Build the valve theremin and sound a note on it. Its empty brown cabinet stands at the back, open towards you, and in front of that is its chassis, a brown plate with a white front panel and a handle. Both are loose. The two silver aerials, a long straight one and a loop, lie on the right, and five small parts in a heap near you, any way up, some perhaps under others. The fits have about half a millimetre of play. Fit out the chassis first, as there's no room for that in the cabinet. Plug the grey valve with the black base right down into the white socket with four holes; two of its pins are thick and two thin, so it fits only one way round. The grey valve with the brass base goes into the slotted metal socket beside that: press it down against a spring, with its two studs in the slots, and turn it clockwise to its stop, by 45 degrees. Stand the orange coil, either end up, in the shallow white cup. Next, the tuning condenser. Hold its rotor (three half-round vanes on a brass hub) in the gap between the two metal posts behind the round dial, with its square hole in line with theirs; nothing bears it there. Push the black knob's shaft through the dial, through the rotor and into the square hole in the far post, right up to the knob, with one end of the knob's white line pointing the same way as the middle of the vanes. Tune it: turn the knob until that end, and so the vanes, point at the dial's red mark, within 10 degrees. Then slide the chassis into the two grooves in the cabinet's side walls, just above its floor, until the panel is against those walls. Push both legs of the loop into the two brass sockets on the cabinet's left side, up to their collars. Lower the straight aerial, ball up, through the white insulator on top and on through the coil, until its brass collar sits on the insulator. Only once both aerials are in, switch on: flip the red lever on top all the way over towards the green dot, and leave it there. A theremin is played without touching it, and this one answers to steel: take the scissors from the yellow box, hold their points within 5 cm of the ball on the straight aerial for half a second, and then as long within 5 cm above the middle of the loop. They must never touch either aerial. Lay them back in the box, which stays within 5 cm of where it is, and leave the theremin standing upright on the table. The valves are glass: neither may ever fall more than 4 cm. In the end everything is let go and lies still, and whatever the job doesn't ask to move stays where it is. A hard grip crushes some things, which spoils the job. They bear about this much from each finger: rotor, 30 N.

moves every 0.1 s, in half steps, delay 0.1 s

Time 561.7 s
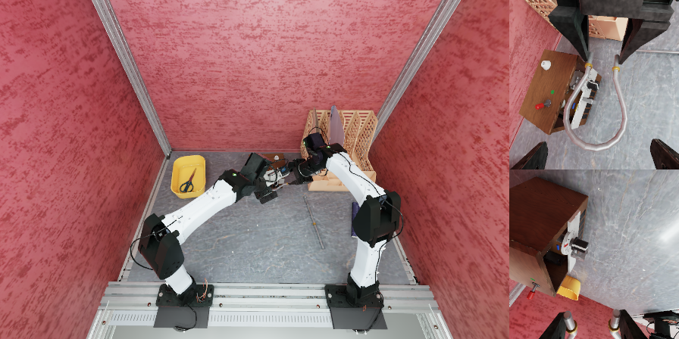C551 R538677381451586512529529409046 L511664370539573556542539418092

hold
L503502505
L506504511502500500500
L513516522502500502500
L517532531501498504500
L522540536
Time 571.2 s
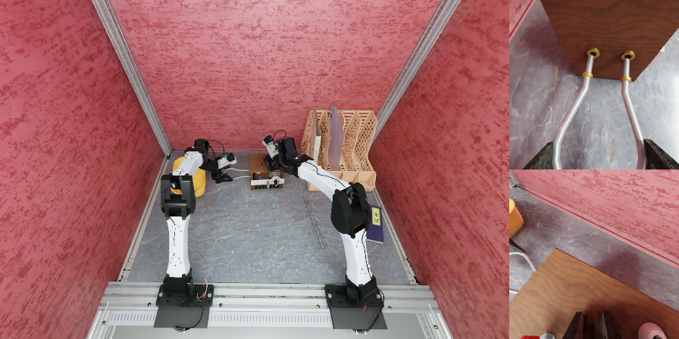C551 R517682415459562567584498554017 L469703411568571518523503403077

R505520497495502497500 L509502494
R505520497495502497500 L507502494496498501490
R505520497495502497500 L507502492
R505520497495502497500 L507502492
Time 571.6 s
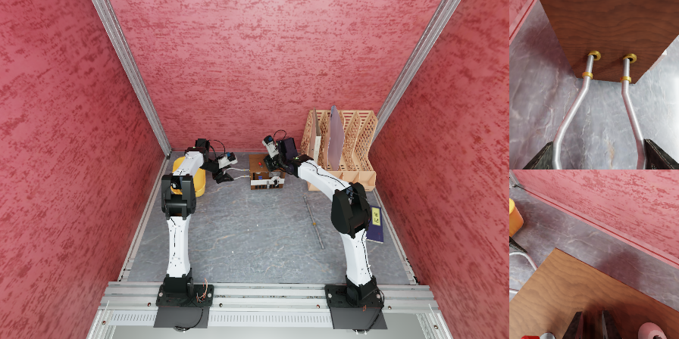C551 R517682415459562567584498554017 L469703411568571518523503403077

R505520497495502497500 L507502492
R505520497495502497500 L507502492
R505520497495502497500 L507502492
R505520497495502497500 L507502492
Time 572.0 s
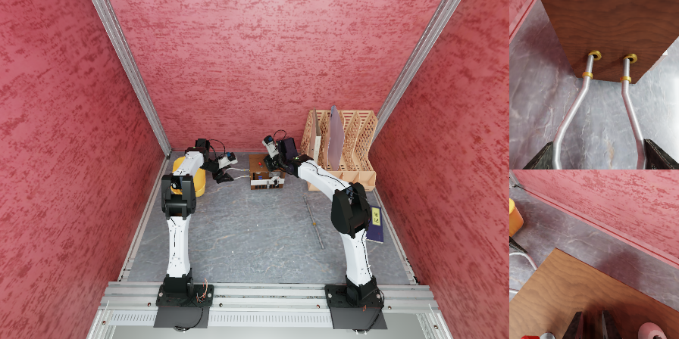C551 R517682415459562567584498554017 L469704411567572518524502403077

R505520497495502497500 L505500493
R505520497495502497500 L505496495
R505520497495502497500 L505494497
R505520497495502497500 L504492499
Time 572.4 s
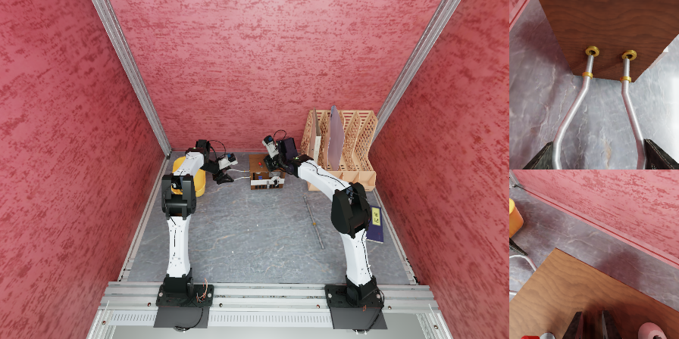C551 R517682415459562567584498554017 L469705410567572517524501403077

R505520497495502497500 L504492499
R505520497495502497500 L504490499
R505520497495502497500 L504492499
R505520497495502497500 L504492497
R505520497495502497500 L504492497
R505520497495502497500 L502492498
R505520497495502497500 L499492496
R505520497495502497500 L497492496
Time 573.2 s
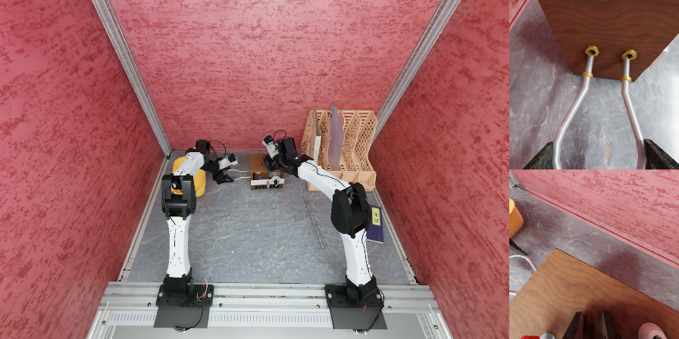C551 R517682415459562567584498554017 L469705410566573518524501403077

R505520497495502497500 L495494497
R505520497495502497500 L494494499
R505522497495502497500 L494494499
R505520497495502497500 L494494499
R505520497495502497500 L494494499
R505520497495502497500 L494494499
R505520497495502497500 L494492501
R505520497495502497500 L494492501
R505520497495502497500 L495492503
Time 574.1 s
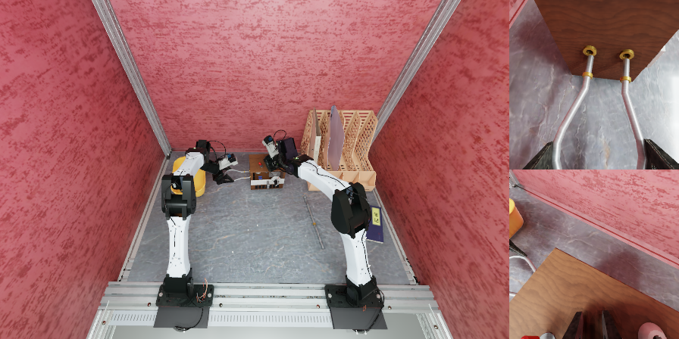C551 R517682415459562567584498554017 L469705410566573517524501403077

R505520497495502497500 L495492505
R505520497495502497500 L495492505
R505520497495502497500 L495494505
R505520497495502497500 L497494505
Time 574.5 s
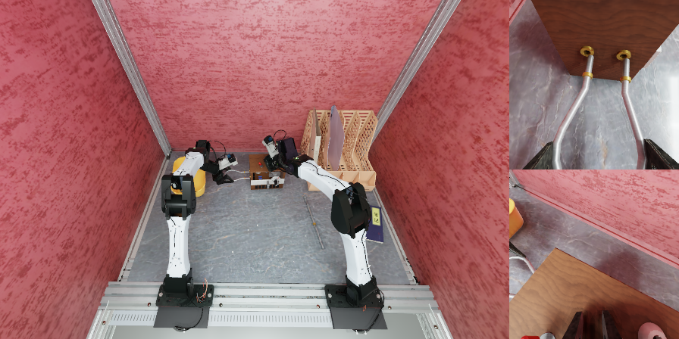C551 R517682415459562567584498554017 L469705409567573516523500403077

R505520497495502497500 L499496504
R505520497495502497500 L499496504
R505520497495502497500 L499496504
R505520497495502497500 L499496504
R505520497495502497500 L501498504
R505520497495502497500
R505520497495502497500
R505520497495502497500
R505520497495502497500
R505520497495502497500 L501498504502500500490
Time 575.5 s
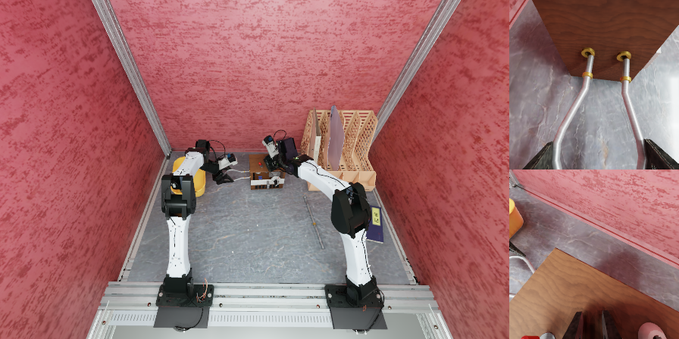C551 R517682415459562567584498554017 L469704409567572516523500403077

R505520497495502497500 L501498504
R505520497495502497500 L501498504502500498490
R505520497495502497500 L501498504
R505520497495502497500
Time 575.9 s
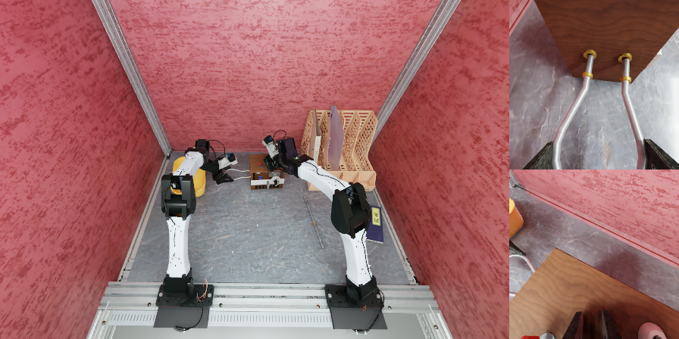C551 R517682415459562567584498554017 L469704410568571517523502403077

R505520497495502497500 L502500500502502500490
R505520497495502497500
R505520497495502497500
R505520497495502497500
R505520497495502497500
R505520497495502497500
R505520497495502497500
R505520497495502497500
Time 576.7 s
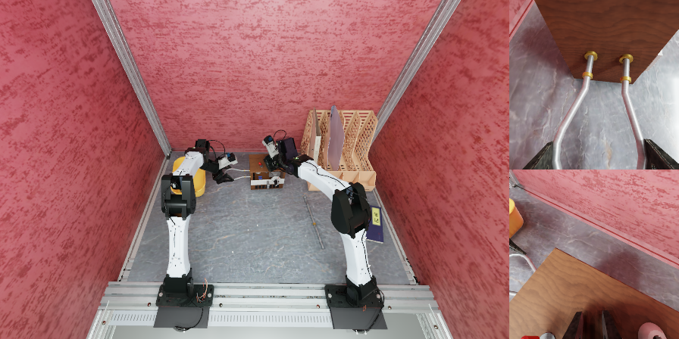C551 R517682415459562567584498554017 L470703410568571518523503403077

R505520497495502497500
R505520497495502497500
R505520497495502497500
R505520497495502497500
R505520497495502497500
R505520497495502497500
R505520497495502497500
R505520497495502497500
R505520497495502497500
R505520497495502497500
R505520497495502497500 L502500500
R505520497495502497500 L502500500498498498490
R505520497495502497500
R505520497495502497500 L502500500
R505520497495502497500 L502500500497498496490
R505520497495502497500 L502500500
R505520497495502497500 L502500502
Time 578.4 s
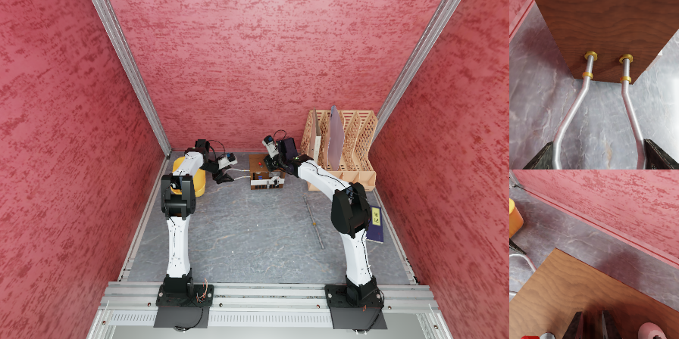C551 R517682415459562567584498554017 L470704410568571518523502403077

R505520497495502497500 L505500503
R505520497495502497500 L505500503
R505520497495502497500 L507500505
R505520497495502497500 L509500502
R505520497495502497500 L513502501
R505520497495502497500 L513502501
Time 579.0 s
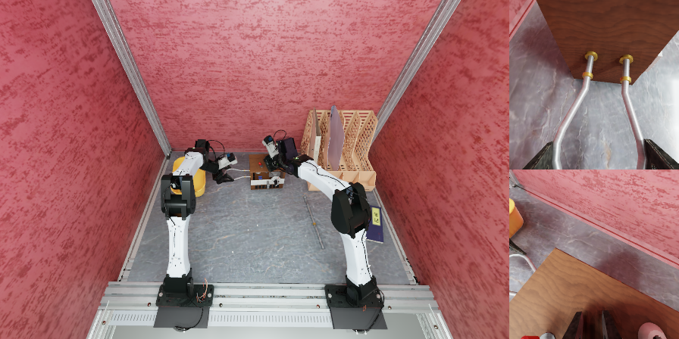C551 R517682415459562567584498554017 L470704410569570518524501403077

R505520497495502497500 L513500501
R505520497495502497500 L513500501
R505520497495502497500 L513498501
R505520497495502497500 L513498501
R505520497495502497500 L513500501
R505520497495502497500 L513498501
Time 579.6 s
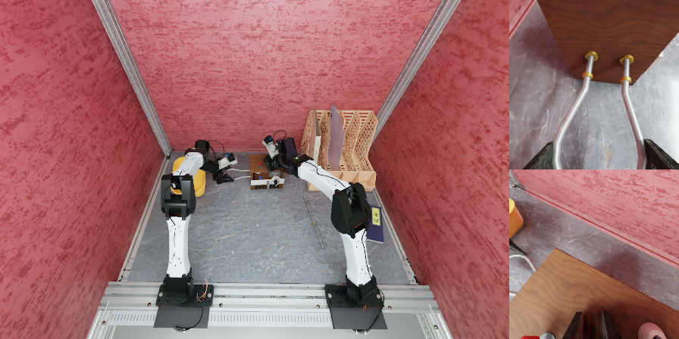C551 R517682415459562567584498554017 L470704410569570518524501403077

R505520497495502497500 L511498502
R505520497495502497500 L511498502
R505520497495502497500 L511498502
R505520497495502497500 L509498502
R505520497495502497500 L509498502
R503520493495500497500 L508498500
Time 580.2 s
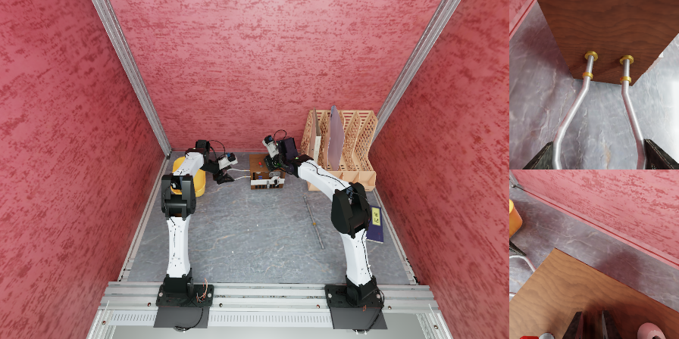C551 R517682416459562567585498553017 L471704410569570518524501403077

R503520493495500497500 L496500499
R503520493495500497500 L479502496
R503520493495500497500 L476502495
R503520493495500497500 L482502493
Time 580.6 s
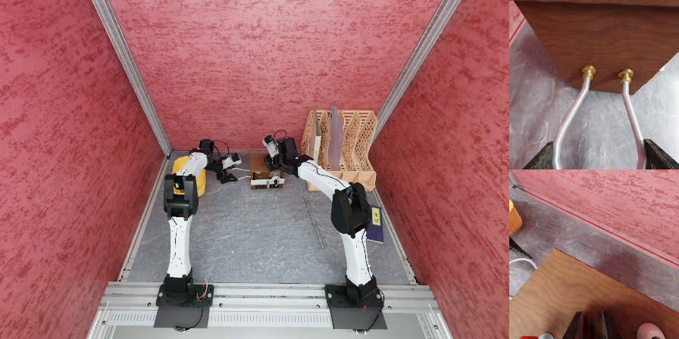C551 R517682416459562567585498553017 L474704411569570518523503403077

R503520493495500497500 L485500495
R503520493495500497500 L487502497
R503520493495500497500 L496502499
R503520493495500497500 L504500501
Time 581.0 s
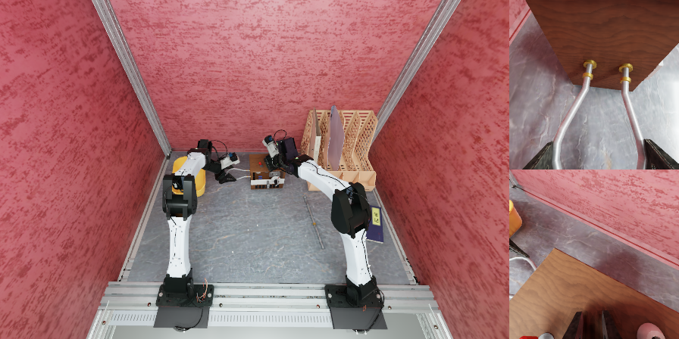C551 R517682416459562567585498553017 L472704411569570518524502403077

R503520493495500497500 L511500502
R503520493495500497500 L515500503
R503520493495500497500 L517500505
R503520493495500497500 L517500505
R503520493495500497500 L520502506
R503520493495500497500 L522500506
R503520493495500497500 L524502505
R503520493495500497500 L524502505
R503520493495500497500 L524502505
R503520493495500497500 L524502505
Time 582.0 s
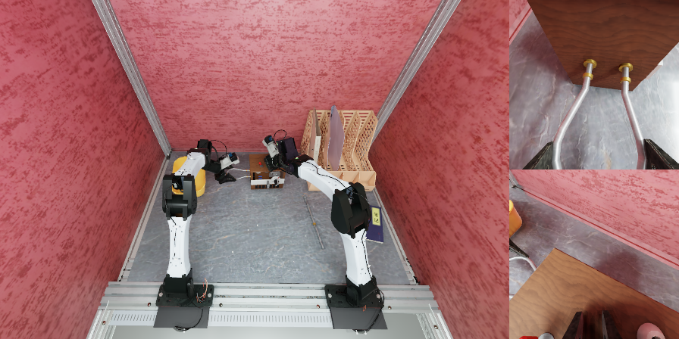C551 R517682416459562567585498553017 L472704411569570518524502403077

R503520493495500497500 L524502505
R503520493495500497500 L519502504
R503520493495500497500 L513502503
R503520493495500497500 L507504503
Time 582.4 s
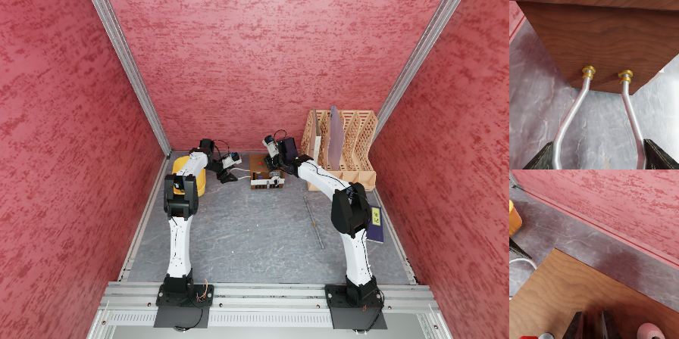C551 R517682416459562567585498553017 L475703411568571518524502403077

R503520493495500497500 L503504504
R503520493495500497500 L501504504
R503520493495500497500 L501504504
R503520493495500497500 L501502504
R503520493495500497500 L501504504
R503520493495500497500 L501502504
R503520493493500497500 L500502502
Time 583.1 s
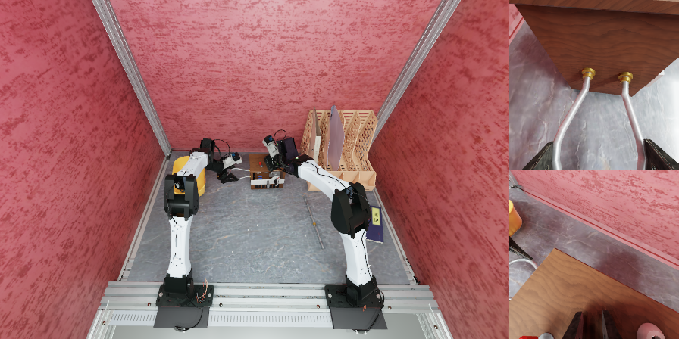C551 R517682416459562567585498553017 L475703411568571518524501403077

R503520493493500497500 L500504502
R503520493493500497500 L500504502
R503518493495500497500
R503518493
R503518493
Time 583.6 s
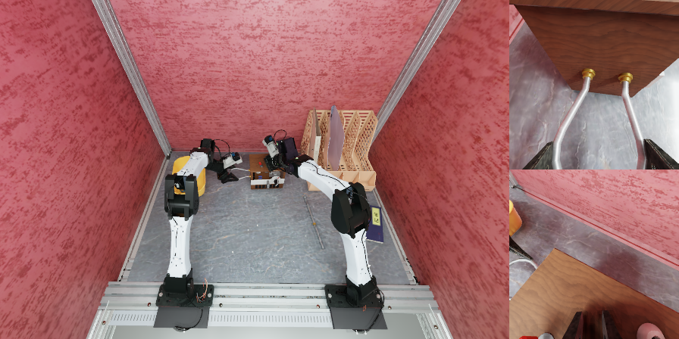C551 R517682416459562567585498553017 L475703411569570518524501403077

R503520493495500497500
R503520493493500497500
R510522480486500493500 L498502500502500502516
R516522468481500490500 L498502500502500502516
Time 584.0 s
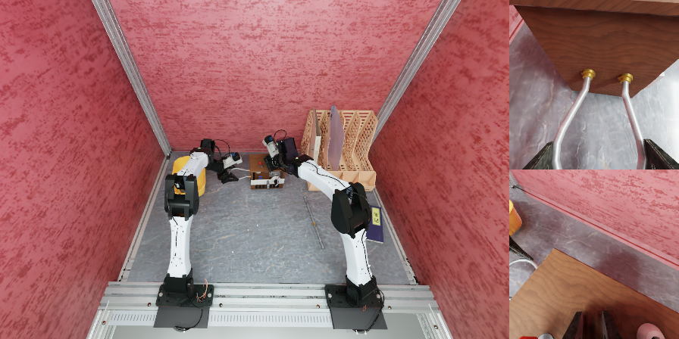C551 R517682416459562567585498553017 L475703411569570518524501403077

R524494456478502490500 L498502500502500502515
R531470444475504489500 L491512494495498507500
R550452418469506486506 L485518489492496510500
R561436393465508487506 L485518489492496510500
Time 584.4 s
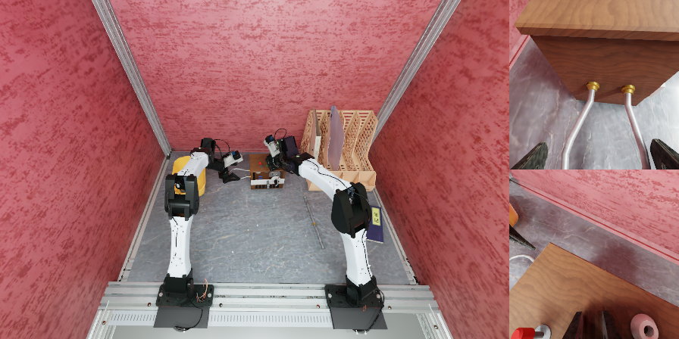C551 R520682414463567565586498552018 L477701413572566520522505403092

R578432363459512488500 L484514475486498511500
R578428347457514491500 L484506462480500510500
R576440347458516493500 L480476472489502506500
R572454354460518496500 L477444486501506504500
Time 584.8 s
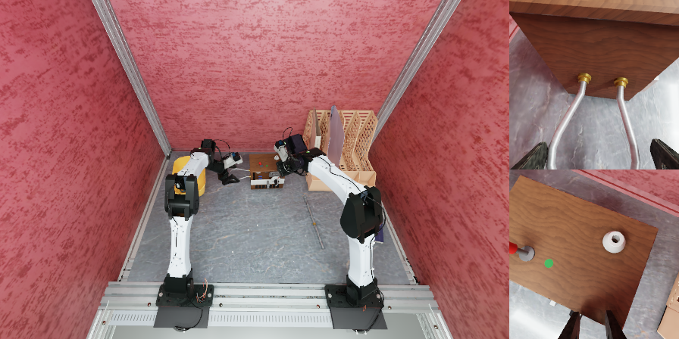C551 R535682398479585548590497544022 L476703410570569516523499403092

R565470370463520498500 L472400524535510503500
R559474381467520499500 L468370554562514501500
R552478397471522498500 L477356564590520502500
R549484404473522497500 L488344568611528501500
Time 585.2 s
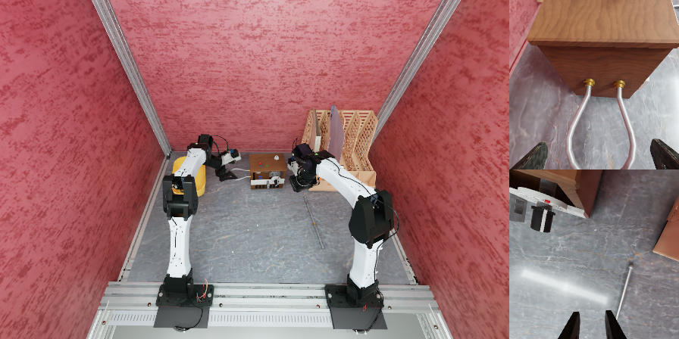C551 R551691377497598518594497534022 L474694413570568521518511402092

R549496420473522499500 L507350552621534501500
R547508433475522499500 L518364539623538503500
R540520457478520501500 L521388534615536505500
R532538475479520498500 L522400536609532504500
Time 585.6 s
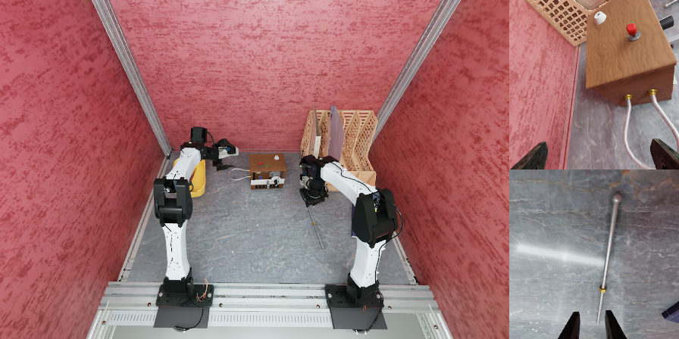C551 R565699363509599491597493523022 L474677418574553541505557418092

R511536496486514503500 L532418538595524505500
R497528507493510506500 L544430534582518503500
R479496517508506509500 L570440532570518502460
R468474523517504511500 L590450530562518501460
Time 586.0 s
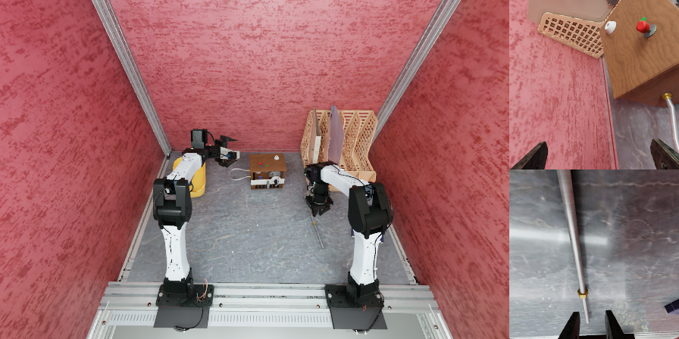C551 R573711358514595472598490517022 L479671423579537549496583445083

R465464526521502512500 L596468529549516500460
R462464524519502514500 L590492532537514500477
R462464524519500514500 L564508534525508501486
R462464524519500514500 L541510532518502500500
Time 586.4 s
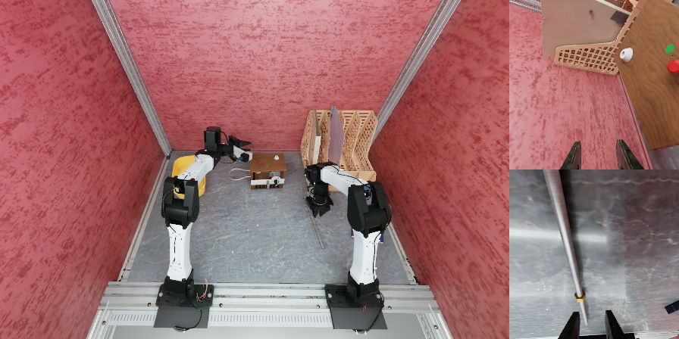C551 R574711358515595471598489516022 L495667424585526546491593463032

R466464525519502514500 L516500525515498501500
R468464525519502512500 L503492524515496501500
R474468524519500510500 L497490523513496501500
R483478516512500508500 L497492523511496502500
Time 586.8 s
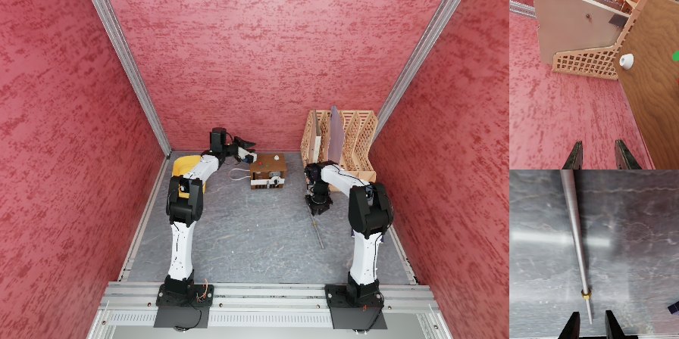C551 R572709360511596476599492514022 L499668425586525545491594466031

R493494508505500503500 L496496521509496502500
R500504502 L496500521508494500500
R502506500 L495506515504496501500
R502506500 L496506511
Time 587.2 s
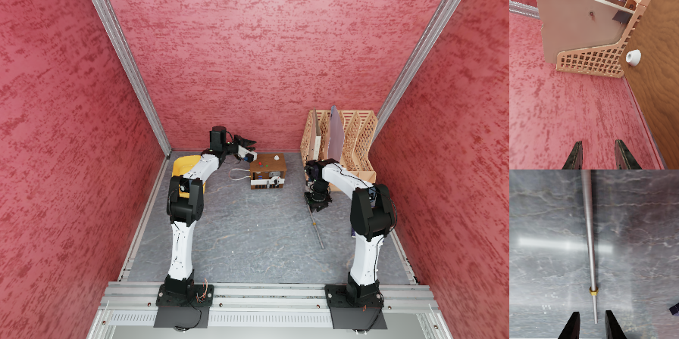C551 R570706361509598480599494514022 L499667427585523547491595470031

R502506500 L497504507
R502506500 L498498502
R502506500 L500494500
R502506500 L500494500
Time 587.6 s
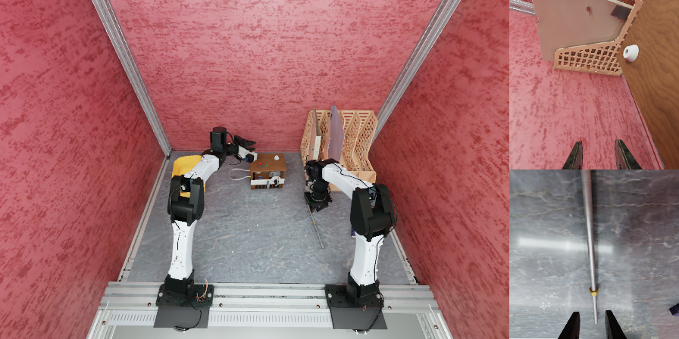C551 R570706361509598480599494514022 L499668428585524547490595470031

R502506500 L500494500
R502506500 L500494500
R502506500 L502496498
R502506500
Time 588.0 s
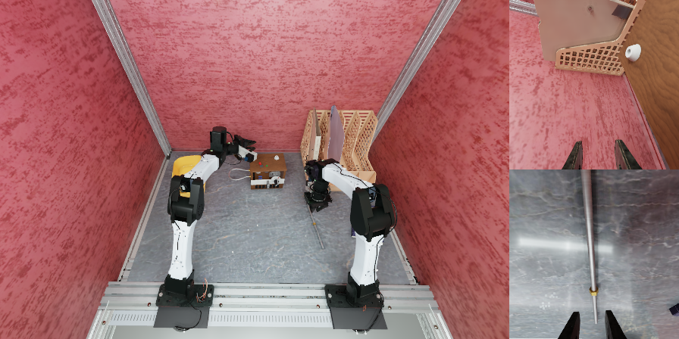C551 R570706361509598480599494514022 L499668428585523548490595470031

R502504500
hold
hold
hold
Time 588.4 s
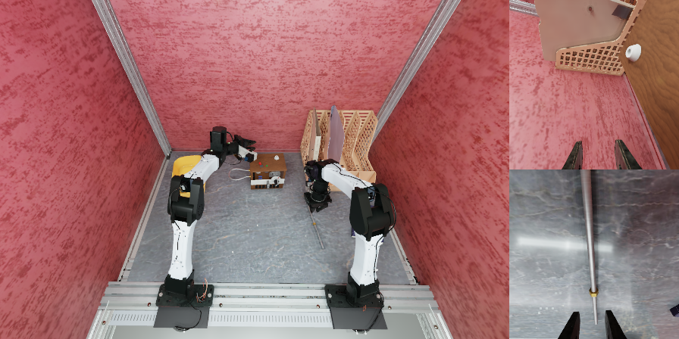C551 R570707361509597480599494514022 L499668428585523548490595470031

hold
R498512511507498503500
R494522522511496504500
R496542511509496502500
R502560491
R505566474496496499500
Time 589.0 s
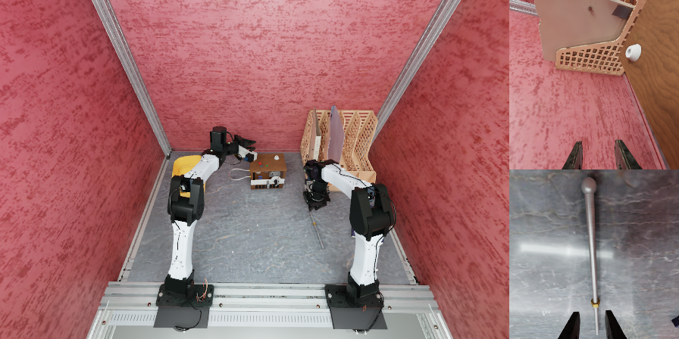C551 R569709363508598484599495514022 L499668428585523548490595470031

R505562474494496499500
R502550481496496499500
R502542481496496499500
R502532479496496499500
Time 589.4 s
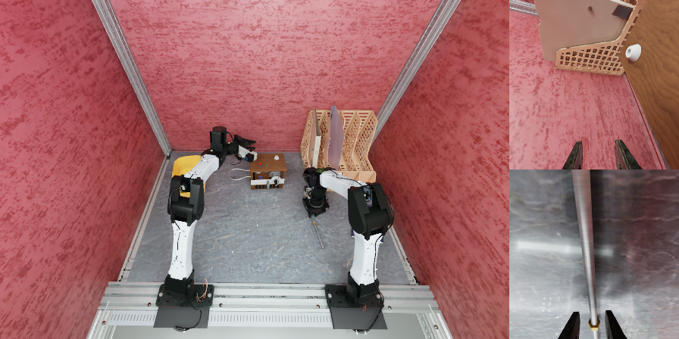C551 R570718360508598482599494514022 L499668428585523548490595470031

R502524481496496499500
R501516484496496499500
R501512485496496499500
R501512485496496499478
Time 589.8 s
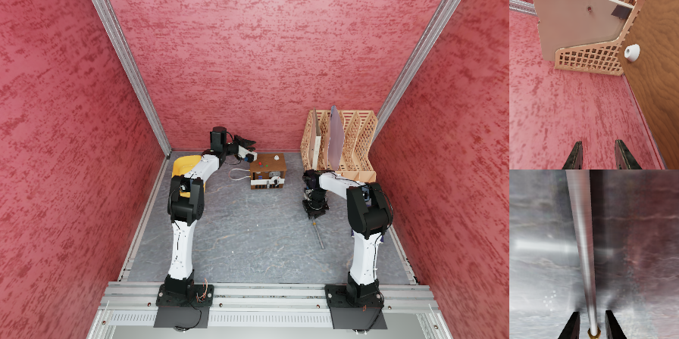C551 R570720360509598481599494514022 L499668428585524547490595470031

R501512485496496499478
R501512485496496499493
R501512485496496499495
R501512485496496501495
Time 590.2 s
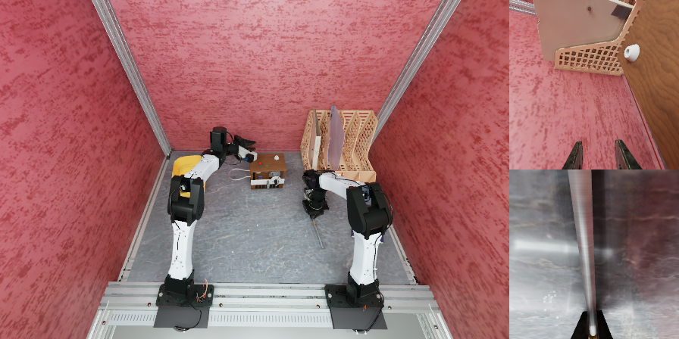C551 R570720360509598481599494514006 L499668428585524547490595470031

R501512485496496501495
R501512485
R501512485
R501512485
R501512485
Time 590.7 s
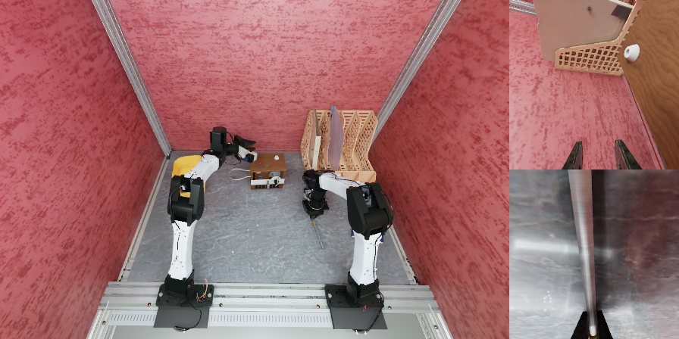C551 R570720360509598482599494515006 L499668428585524547490595470031

R501512485
R501512485
R501512485
R501512485
R501512485
R501512485
R501512485
R501512485
R501512485
R505504474489498498495
R507496464485498497495
R504480473489498496495
R502462479493498497495
R491428506511498504495
R481394535531496510495
R468352562555496517495
R456322585572494522495
